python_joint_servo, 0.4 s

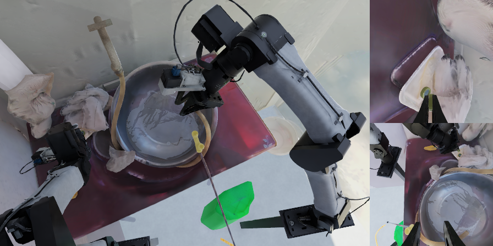R joints 38 129 153 -91 -38 -54, 304 58 284, -13 67 -73, 98 18 -2, 31. L joints 10 90 35 14 -11 -87, 376 412 56, 69 33 -65, 66 8 74, 7. Camera 36 98 771, 42 -7 -91, -17 -98 0
right.servo_j([0.662, 2.249, 2.672, -1.594, -0.660, -0.947])
right.gripper.move(0.031)
left.servo_j([0.183, 1.573, 0.609, 0.238, -0.199, -1.525])
left.gripper.move(0.007)

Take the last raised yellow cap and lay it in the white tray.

left.servo_j([0.186, 1.584, 0.612, 0.239, -0.221, -1.533])
left.gripper.move(0.003)
